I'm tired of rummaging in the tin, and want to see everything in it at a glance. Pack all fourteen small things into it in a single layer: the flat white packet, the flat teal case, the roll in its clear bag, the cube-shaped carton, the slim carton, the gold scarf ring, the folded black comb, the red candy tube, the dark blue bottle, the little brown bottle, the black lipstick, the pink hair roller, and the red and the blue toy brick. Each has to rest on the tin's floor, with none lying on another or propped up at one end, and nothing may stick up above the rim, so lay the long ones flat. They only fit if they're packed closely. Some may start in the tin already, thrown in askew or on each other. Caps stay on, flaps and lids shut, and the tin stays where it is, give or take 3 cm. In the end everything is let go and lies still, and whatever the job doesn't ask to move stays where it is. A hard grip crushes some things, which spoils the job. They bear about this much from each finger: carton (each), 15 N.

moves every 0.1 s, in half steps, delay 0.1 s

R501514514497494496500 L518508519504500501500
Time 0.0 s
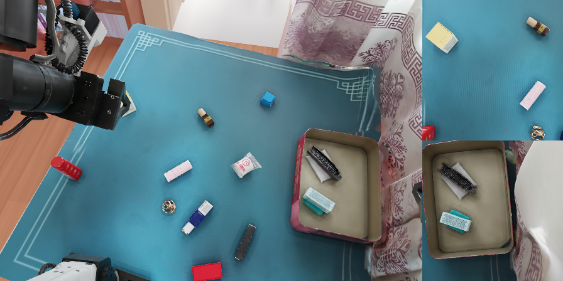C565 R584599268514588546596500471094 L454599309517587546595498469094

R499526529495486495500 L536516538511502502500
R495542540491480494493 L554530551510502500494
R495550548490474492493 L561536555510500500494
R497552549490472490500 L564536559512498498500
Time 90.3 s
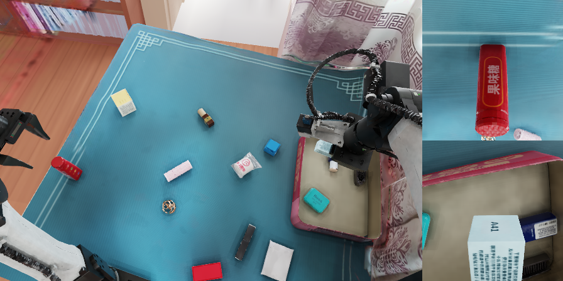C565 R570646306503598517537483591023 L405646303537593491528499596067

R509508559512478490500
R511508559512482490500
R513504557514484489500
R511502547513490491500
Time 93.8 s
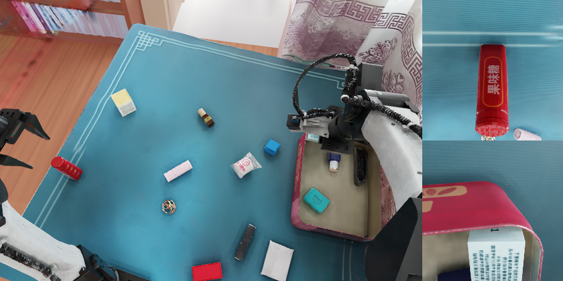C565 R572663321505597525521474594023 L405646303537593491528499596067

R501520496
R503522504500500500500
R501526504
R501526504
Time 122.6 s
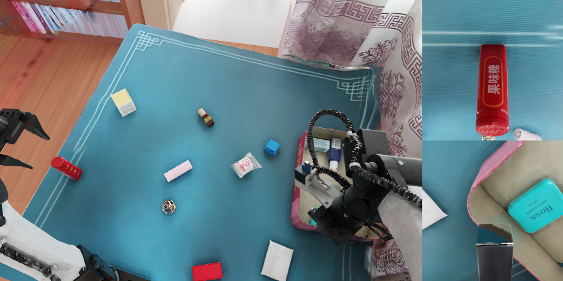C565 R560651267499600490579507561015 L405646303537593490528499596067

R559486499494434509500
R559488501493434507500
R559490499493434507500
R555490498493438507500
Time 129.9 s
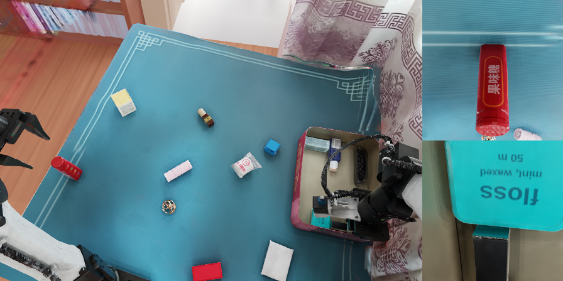C565 R582672269497599484521516596025 L405646303537593490528499596067

R484374513504506499500
R469368518504514499500
R438400504500524500500
R412432488494534501500
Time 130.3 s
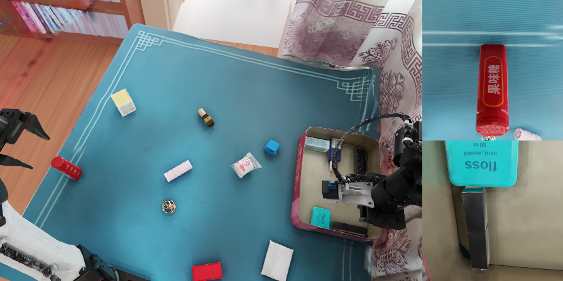C565 R582657275500599489524511597025 L405646303537593490528499596067

R408456475490536502500
R407466481494544501508
R406472487498548500508
R417476489502544502500
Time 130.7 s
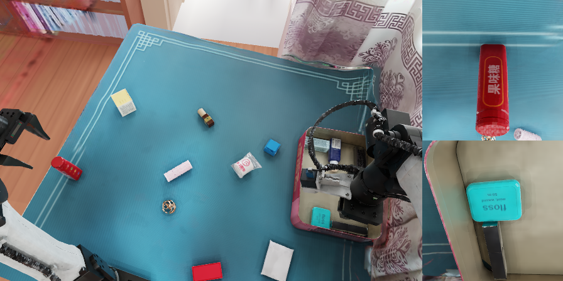C565 R569652275501599487537512592030 L405646303537593490528499596067

R412480488502546502500
R410484489502550502500
R417484493503546504500
R413484494503546504507
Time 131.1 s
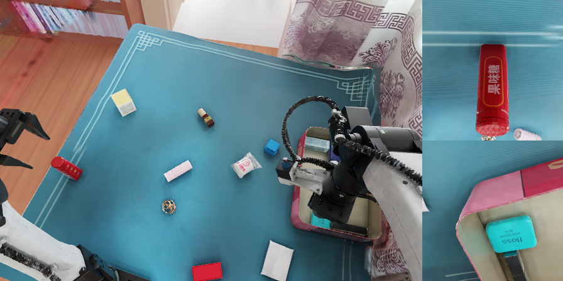C565 R556651275502599488552509585033 L405646303537593490528499596067

R414484496505550503507
R420484497505546503500
R414484500507546503500
R413484504507550503500
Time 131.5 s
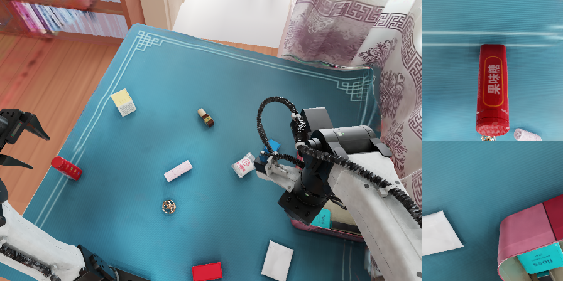C565 R543651275502599488567508574039 L405646303537593490528499596067

R420484509509546502500
R413484514509546502507
R409484523511550502507
R417488524509544504500
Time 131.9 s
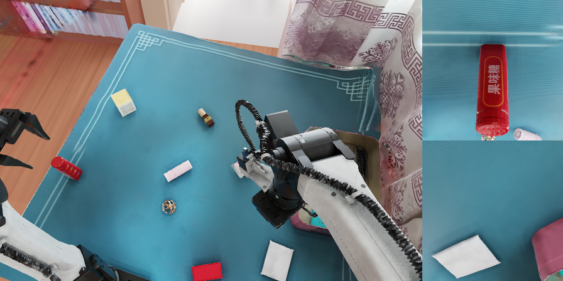C565 R532650274503599489579504561044 L405646303537593490528499596067

R414492520507546505500
R410492521507550503500
R415490522509544504500
R408490520507544505508
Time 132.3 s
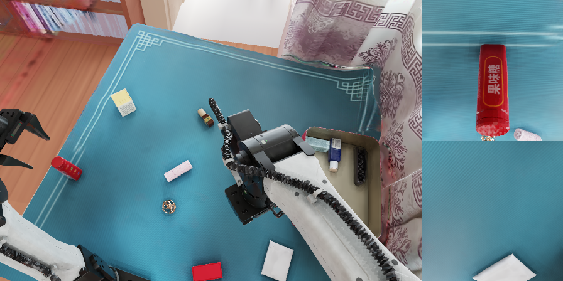C565 R519650275503600491589501545046 L405646303537593490528499596067

R410492517507548503508
R418492520507544503500
R415494512505546503500
R413494513505548503500
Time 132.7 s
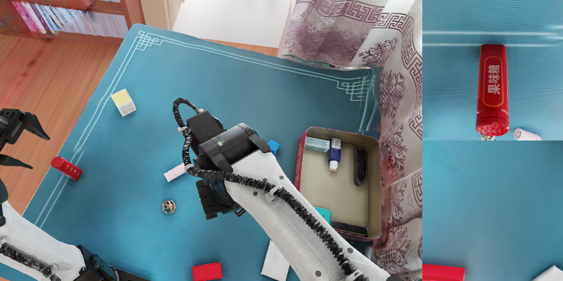C565 R505650276503600494596499526053 L405646303537593490528499596067

R421492511505544503500
R418496507502544502500
R418498506502546500500
R426498506502542500500
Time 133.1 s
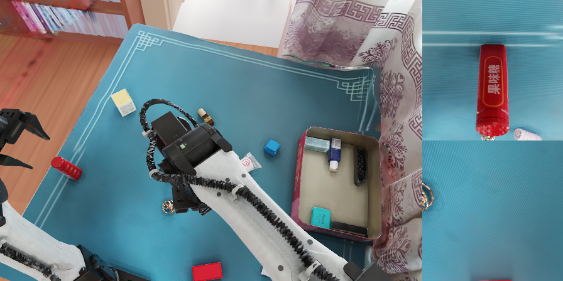C565 R494650278501600497599499510053 L405646303537593490528499596067

R435502502502538500500
R449502501500534500500
R456500506500532500500
R462500505500526500500
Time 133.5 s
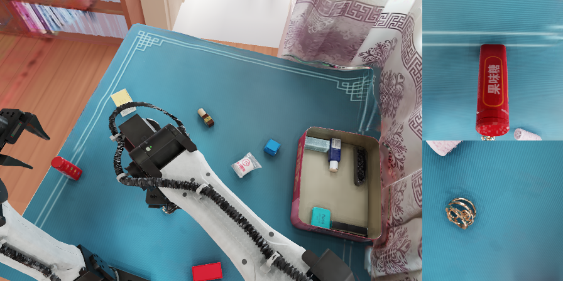C565 R483651279500600498600500494053 L405646303537593490528499596067

R470500502500520498500
R475504499500516498511
R479506498500514498511
R482508499500512498505
